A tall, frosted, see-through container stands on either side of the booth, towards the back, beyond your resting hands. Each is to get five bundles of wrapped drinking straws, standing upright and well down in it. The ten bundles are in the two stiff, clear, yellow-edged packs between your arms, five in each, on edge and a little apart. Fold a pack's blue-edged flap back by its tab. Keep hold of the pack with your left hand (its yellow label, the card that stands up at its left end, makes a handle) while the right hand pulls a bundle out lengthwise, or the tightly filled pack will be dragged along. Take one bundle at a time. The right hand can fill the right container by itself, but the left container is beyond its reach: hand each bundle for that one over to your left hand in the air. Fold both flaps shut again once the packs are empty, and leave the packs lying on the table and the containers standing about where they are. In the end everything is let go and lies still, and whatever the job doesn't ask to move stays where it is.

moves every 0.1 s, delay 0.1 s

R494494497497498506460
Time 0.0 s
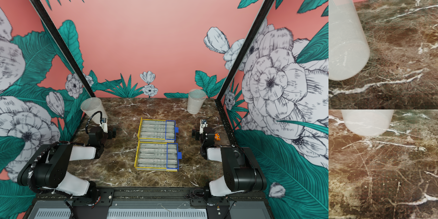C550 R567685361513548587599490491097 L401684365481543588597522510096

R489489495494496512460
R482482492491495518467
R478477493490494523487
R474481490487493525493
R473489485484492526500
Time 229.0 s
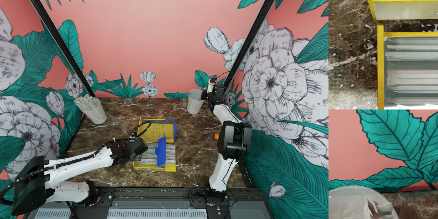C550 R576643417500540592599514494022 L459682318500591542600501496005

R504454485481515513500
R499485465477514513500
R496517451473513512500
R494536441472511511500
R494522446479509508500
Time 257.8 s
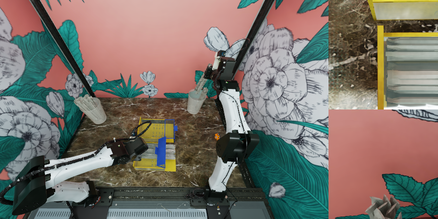C550 R568599413500526597599514496007 L459682318500591542600501497005

R492539502495499492500
R494538502497500491500
R496528502500501491500
R496523502502501491500
R497523502502502491500
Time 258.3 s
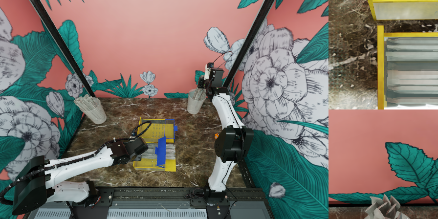C550 R563621415499537593600506499007 L459682318500591542600501497005

R498526503502502492500
R499529504502502493500
R501522503502501494500
R503525503502501496500
R504530502502501497500
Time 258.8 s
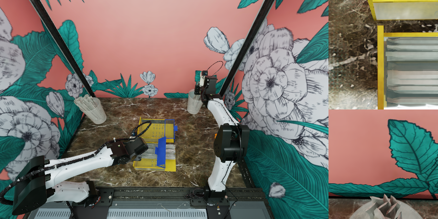C550 R562634416501538593600499499007 L459682318500591542600501497005

R506531501502501498500
R509529501
R515516502502502501500
R520506501502503504500
R525502500502503507500
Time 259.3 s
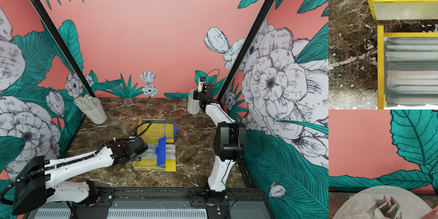C550 R564644417502538593600499498007 L459682318500591542600501497005

R524504499501502509500
R514506498500500508500
R505507498499499505500
R499508498499499503516
R499508498499499502516
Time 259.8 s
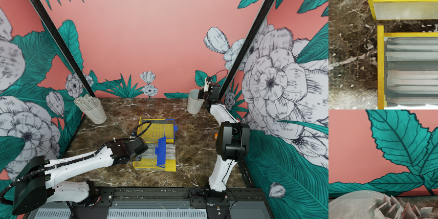C550 R571643417502535593600505496009 L459682318500591542600501497005

R499508498499500502511
R500508498
R499507498
R500504499
R499485500494504505500
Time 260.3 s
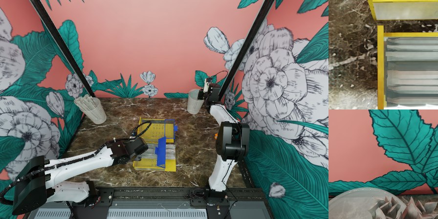C550 R570645416501536593600507496022 L459682318500591542600501497005

R499467500489509509500
R501456495484513513500
R501455485481515515500
R500484465478514514500
R500515451475513513500
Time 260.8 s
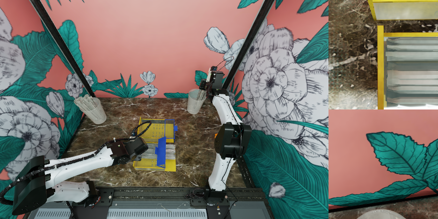C550 R570625418504540591597519487022 L459682318500591542600501497005

R499535441474512511500
R499521447480510508500
R494504449487509507500
R491496451492509506500
R487503448491509507500
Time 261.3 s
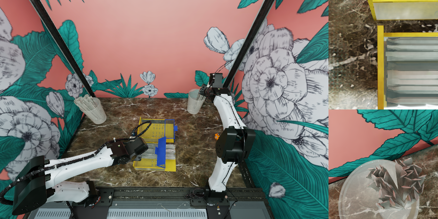C550 R569636403506563578591528470022 L459682318500591542600501497005

R490503457492508505500
R490505459492509505500
R491508457491509505500
R489512450489510506500
R492505458492508504500
